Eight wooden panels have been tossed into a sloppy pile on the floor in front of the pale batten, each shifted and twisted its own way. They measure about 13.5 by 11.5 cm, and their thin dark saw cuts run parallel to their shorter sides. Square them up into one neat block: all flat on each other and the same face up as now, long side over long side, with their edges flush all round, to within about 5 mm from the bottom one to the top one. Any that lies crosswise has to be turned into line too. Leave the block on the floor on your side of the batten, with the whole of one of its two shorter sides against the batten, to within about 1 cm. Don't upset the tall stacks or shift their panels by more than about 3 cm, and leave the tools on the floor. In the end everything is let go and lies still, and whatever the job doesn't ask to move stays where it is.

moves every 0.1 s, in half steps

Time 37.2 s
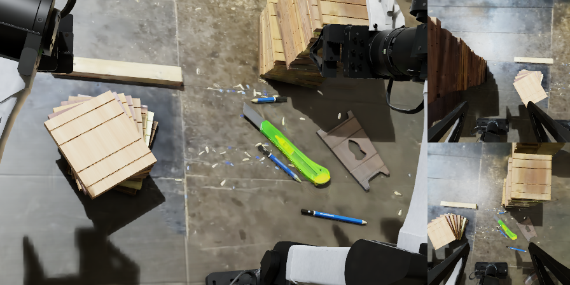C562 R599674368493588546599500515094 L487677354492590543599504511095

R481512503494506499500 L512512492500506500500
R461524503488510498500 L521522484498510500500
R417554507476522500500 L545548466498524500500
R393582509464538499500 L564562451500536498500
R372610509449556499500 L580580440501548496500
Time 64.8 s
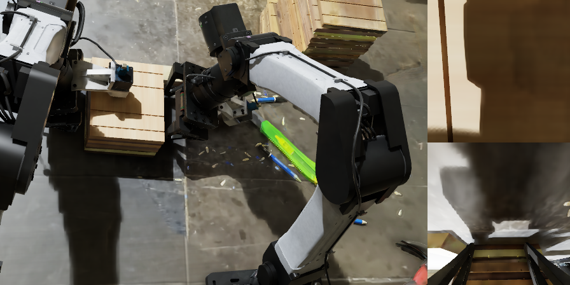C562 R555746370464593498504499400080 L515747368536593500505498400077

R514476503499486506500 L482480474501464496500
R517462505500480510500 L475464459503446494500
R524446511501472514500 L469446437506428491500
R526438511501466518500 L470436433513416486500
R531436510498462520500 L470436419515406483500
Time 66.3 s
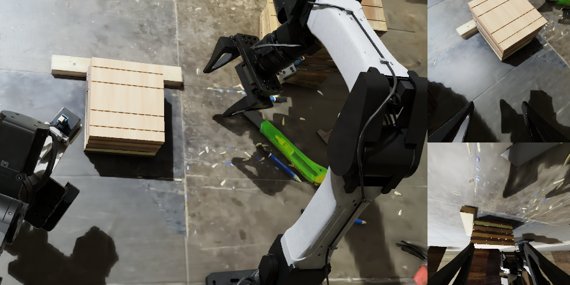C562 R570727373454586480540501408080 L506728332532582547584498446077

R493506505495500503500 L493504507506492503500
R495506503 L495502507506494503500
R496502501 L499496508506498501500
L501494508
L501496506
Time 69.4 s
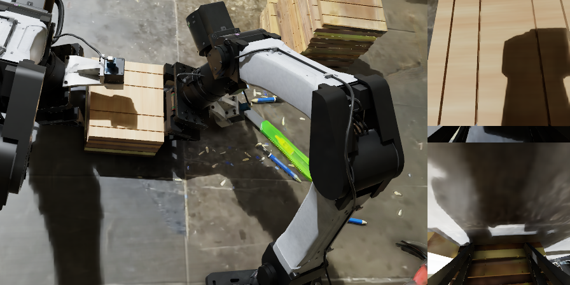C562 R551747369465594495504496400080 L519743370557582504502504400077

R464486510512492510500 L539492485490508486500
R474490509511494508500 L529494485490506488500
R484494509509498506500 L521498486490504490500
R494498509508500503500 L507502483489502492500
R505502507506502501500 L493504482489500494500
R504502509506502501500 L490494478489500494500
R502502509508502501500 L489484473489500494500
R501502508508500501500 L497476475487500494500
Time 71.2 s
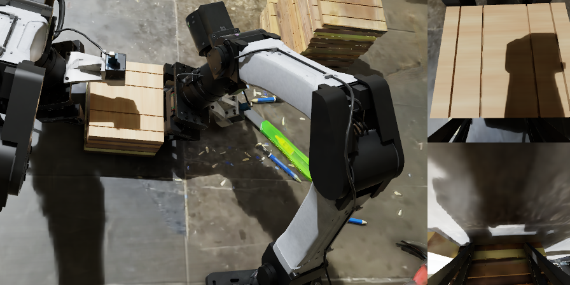C562 R551747369465594495504496400080 L519740369557582502502502400077

R488496508507498505500 L518482489494504491500
R499498508508500503500 L506484487493502493500
R509500508506502501500 L495486485493500493500
R519496508 L486486477493500493500
R529494507 L479482470493500493500
R528494505 L483482468493500493500
R522492502 L495482473493502493500
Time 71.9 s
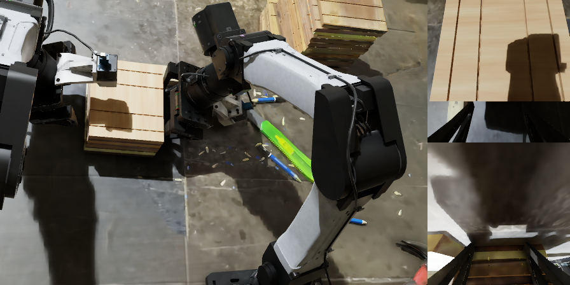C562 R553747370464593497503498400080 L515740368557582504503502400077

R516492501 L504484478493502493500
R513492498 L506488479491502492500
R512492500 L506488479491502492500
R512492500 L506488479491502492500
R510494500 L505488483491502494500
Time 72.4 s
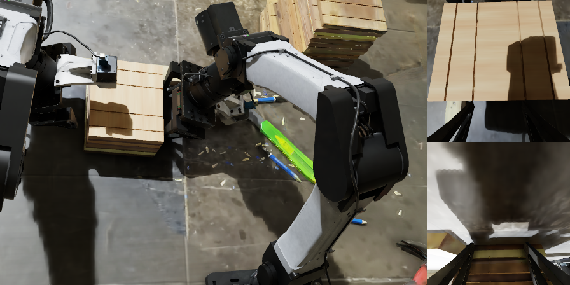C562 R553746370463593498504500400080 L516739367558581501502500400077

R509498498 L504490489495500495500
R507500495 L501492494
R505502497 L500494502
R504502499
hold
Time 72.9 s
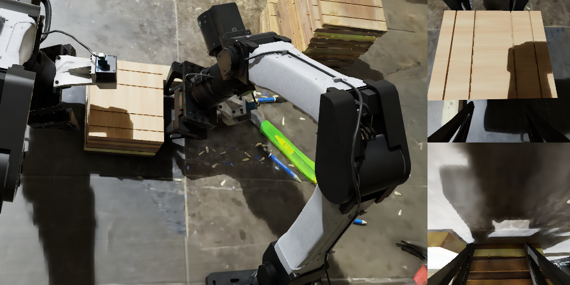C562 R554746370464593498504499400080 L516738365560580500502498400077

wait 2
R504494501500496500500 L496500499500492502500
R506488501500494502500 L491498494500484502500
R514474503501486506500 L481492482500462502500
R517460505500480510500 L475488473502444502500
R522444512501472516500 L467482459502426502500
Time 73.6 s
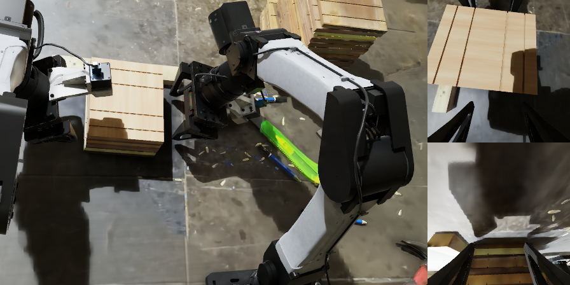C562 R558744370464593495509498400080 L514736359560580509518497402077

R524436511500466520500 L463478457503414505500
R529434507498462522500 L460478442501406506500
R533438500494458521500 L459478433501400506500
R531446496490460521500 L465480426499404504500
R530458493486460520500 L470482419495408503500
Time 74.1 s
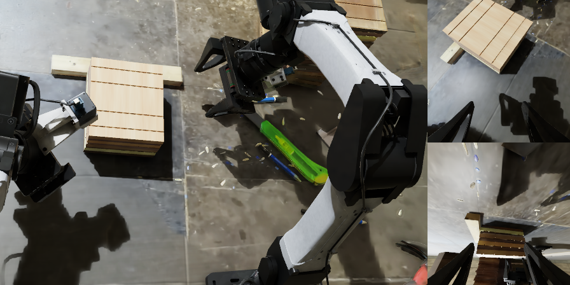C562 R567730376456589491527503404080 L509729340546579539563501423077

R521474486485468516500 L470492433491422502500
R511482484485474514500 L467504445487434504500
R499490484488482512500 L469516472487450506500
R492498488490488510500 L472524489487466506500
R491502492492494509500 L477518504493476507500
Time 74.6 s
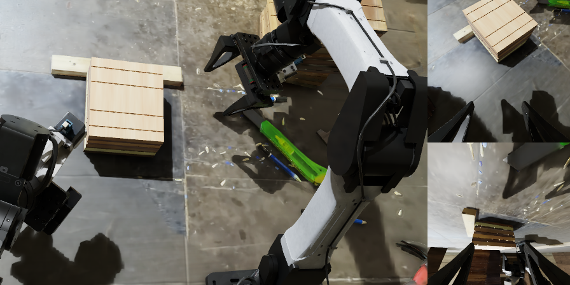C562 R570727374455587481540501408080 L507727331535580548582499442077

R491504496493498507500 L482512509499484506500
R492504501493500505500 L488508512501488504500
R492504501493500505500 L490506512501490504500
R491504502495500505500 L492502513503494505500
R494502501 L496500511504496503500
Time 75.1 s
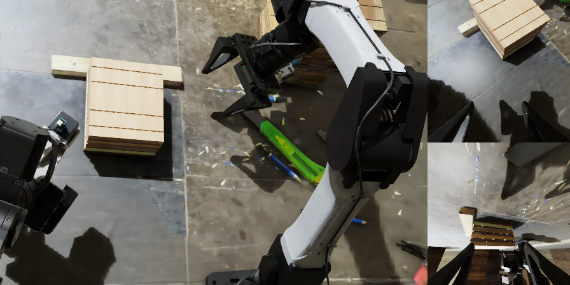C562 R570728374453586479540499409080 L505729331530582548585500447077

R496500501 L501498508
L503498507
L504498503
hold
hold
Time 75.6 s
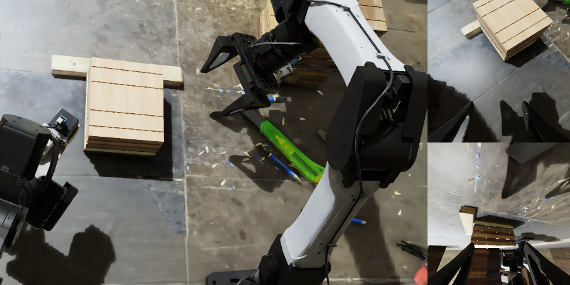C562 R569727374452585479540500408080 L505728332530581550586501448077

hold
hold
hold
hold
hold
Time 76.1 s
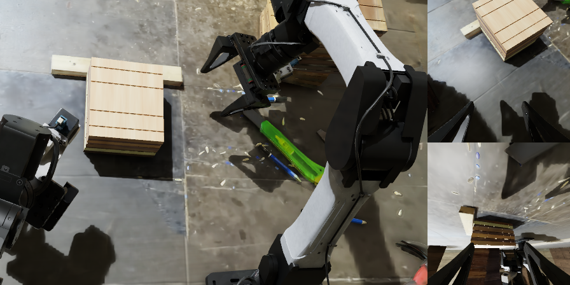C562 R569727374452585478540500408080 L505728332530581550585501448077

hold
hold
hold
hold
hold
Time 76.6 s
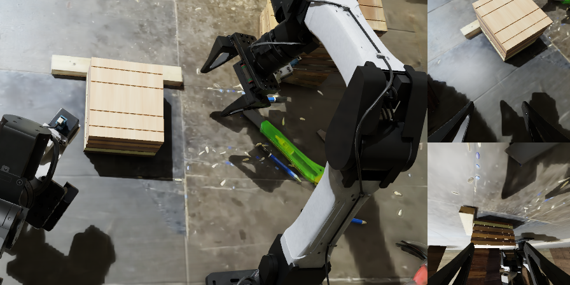C562 R569727374452585478540500408080 L505728332530581550585501448077

done
